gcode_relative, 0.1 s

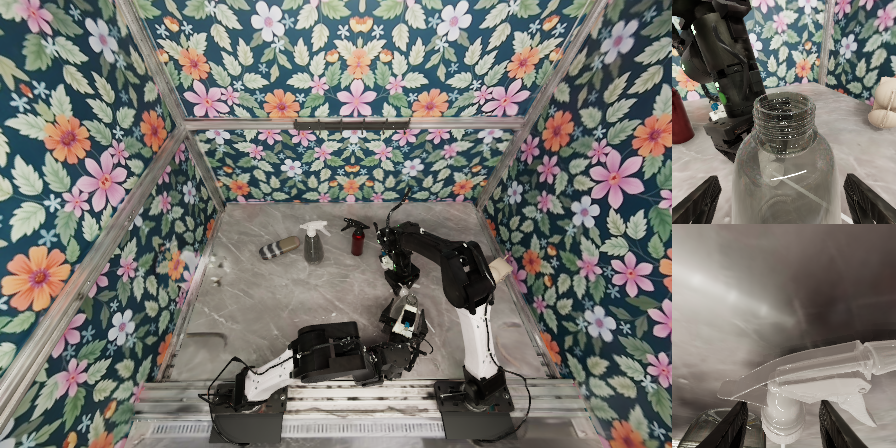R 313 -161 26, -28 -14 -95, 47 -88 0, 48. L 215 -144 105, 92 -38 -1, -38 -92 -2, 88. Camera -113 69 903, 64 0 -77, -1 -100 0

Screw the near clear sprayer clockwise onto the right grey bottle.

T1 G91 G1 X0.0 Y0.0 Z0.0 A0.0 B0.0 C0.0 S39.6
T2 G91 G1 X0.1 Y0.2 Z-0.5 A-0.1 B0.0 C-0.1 S78.8
